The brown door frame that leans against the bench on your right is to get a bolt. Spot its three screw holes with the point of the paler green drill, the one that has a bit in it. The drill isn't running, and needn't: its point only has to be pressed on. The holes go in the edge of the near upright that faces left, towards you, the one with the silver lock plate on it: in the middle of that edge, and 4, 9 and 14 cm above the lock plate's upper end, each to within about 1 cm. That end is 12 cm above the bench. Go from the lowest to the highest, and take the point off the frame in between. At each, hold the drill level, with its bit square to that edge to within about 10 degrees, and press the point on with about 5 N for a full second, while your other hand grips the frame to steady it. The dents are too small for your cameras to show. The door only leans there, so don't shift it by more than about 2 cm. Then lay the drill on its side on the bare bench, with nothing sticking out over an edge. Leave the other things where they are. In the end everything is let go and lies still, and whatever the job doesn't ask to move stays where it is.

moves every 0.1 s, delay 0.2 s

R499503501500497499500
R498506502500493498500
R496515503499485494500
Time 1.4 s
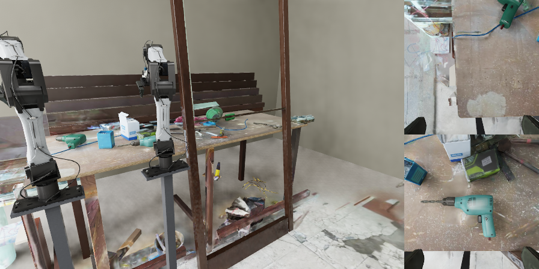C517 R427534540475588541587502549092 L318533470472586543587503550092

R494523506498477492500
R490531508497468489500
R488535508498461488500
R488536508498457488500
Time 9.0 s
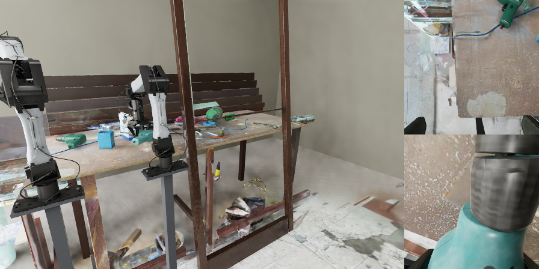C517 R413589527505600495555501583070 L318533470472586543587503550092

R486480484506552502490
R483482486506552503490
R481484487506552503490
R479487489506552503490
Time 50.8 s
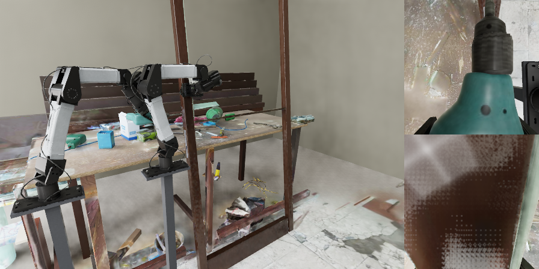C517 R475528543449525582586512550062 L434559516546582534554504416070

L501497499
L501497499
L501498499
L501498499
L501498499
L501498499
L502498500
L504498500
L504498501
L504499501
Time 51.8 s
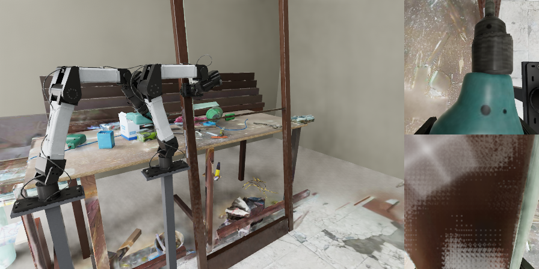C517 R475528543449525582586512550062 L434558516546582534554504416070

L504500500
L504500501
L505499501
L505499502
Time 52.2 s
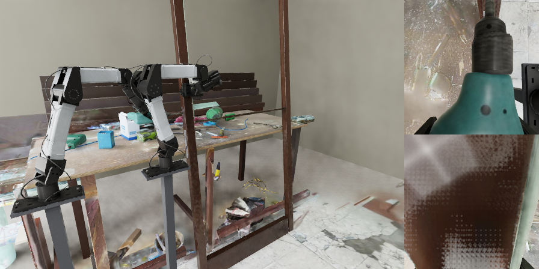C517 R475528543449525582586512550062 L435558516546582534554504416070

L506499502
L506500502
L506500502
L506500502
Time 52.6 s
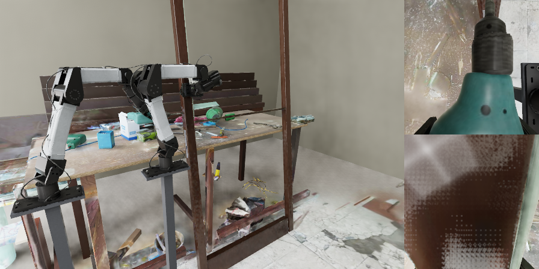C517 R475528543449525582586512550062 L435558516546583533554504416070

L506500502
L506500502
L506500502
L506500502
L506500502
L506500502
L506500502
L506500502
L506500502
L505500502
L505500501
L505500501
L505500501
L505500501
L505500501
L500500500500500500490
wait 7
L496497499
L491494497
L482487494
L474481491
L476471492502501499490
L477459497504501498490
L486453500506501497490
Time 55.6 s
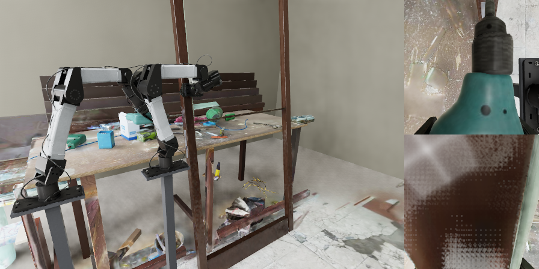C517 R475528543449525582586512550062 L433559515544585529554501416070

L495455502507502496490
L501473501505502497490
L503491500
L503504500
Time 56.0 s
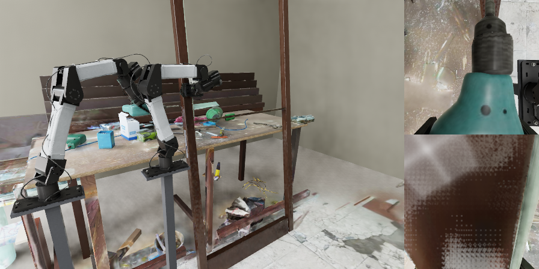C517 R475528543449525582586512550062 L430547516546582534555504416070

L503507501
L505506500
L506503500
L503501499
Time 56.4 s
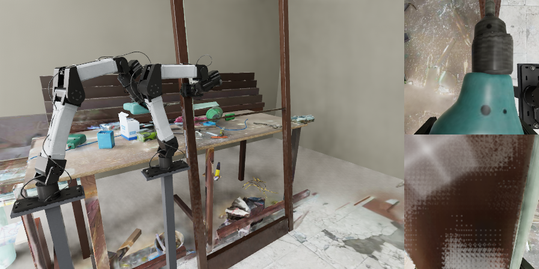C517 R475528543449525582586512550062 L432546517547581534554504416070

hold
L496501499
L496501499
L496500499
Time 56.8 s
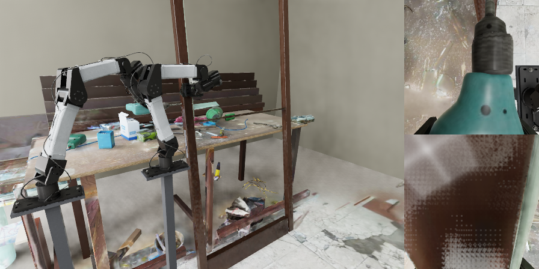C517 R475528543448525582586512550062 L434547517547581534553504415070

L496500499
L496500500
L496501500
L496501500
L496502500
L496501500
L497502501
L499502502
L500502502
L501502502
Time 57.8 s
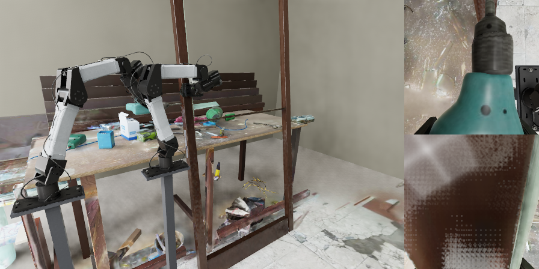C517 R475528543448525582586512550062 L434546517548581534553504416070

L501501502
L502501502
L503502502
L503502502
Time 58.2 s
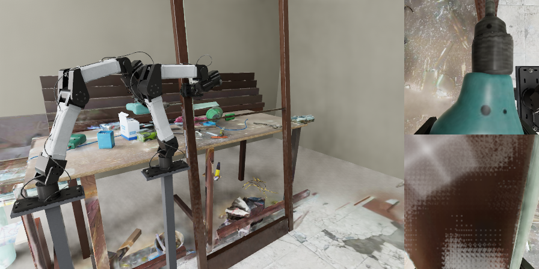C517 R475528543448525582586512550062 L434546517547582533554503416070

L503502502
L503503503
L503503503
L503503503
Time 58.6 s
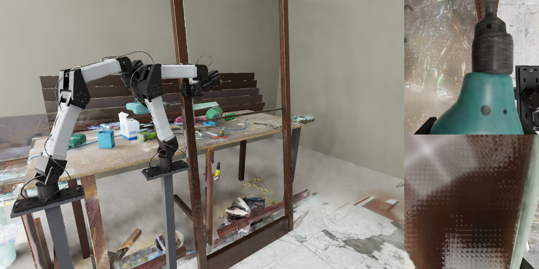C517 R475528543448525582586512550062 L434546517547582533554504416070

L503503503
L503503503
L503503502
L503503502
L503503503
L503503502
L503503503
L503503503
L503503503
L503503503
L503503503
L503503503
L503503502
L500500500
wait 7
L494498498
L489495496
L478494491
L468493486
L467505481
L469512480
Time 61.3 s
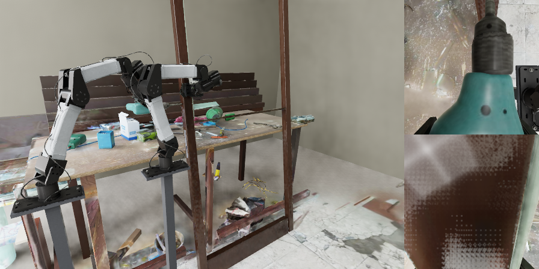C517 R475528543448525582586512550062 L434547517546582533554503416070

L476520479
L482529476
L486525480498503500490
L489526482
